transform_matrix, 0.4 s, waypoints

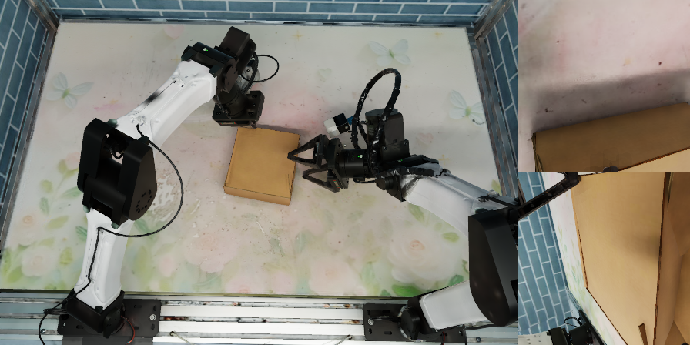R 303 -78 93, 13 88 -45, -13 -43 -89, 81. L 414 27 65, 1 -36 -93, -13 -92 36, 0. Camera 0 9 839, 36 0 -93, 2 -100 0
right matrix: 0.982 -0.131 0.132 0.303 -0.177 -0.433 0.884 -0.078 -0.059 -0.892 -0.448 0.093; gripper: 0.081
left matrix: 0.992 -0.126 0.008 0.414 -0.115 -0.925 -0.363 0.027 0.054 0.359 -0.932 0.065; gripper: 0.000

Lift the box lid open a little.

right matrix: 0.989 -0.080 0.123 0.318 -0.145 -0.413 0.899 -0.061 -0.021 -0.907 -0.420 0.077; gripper: 0.082
left matrix: 0.993 -0.119 -0.009 0.410 -0.115 -0.929 -0.351 0.029 0.033 0.350 -0.936 0.059
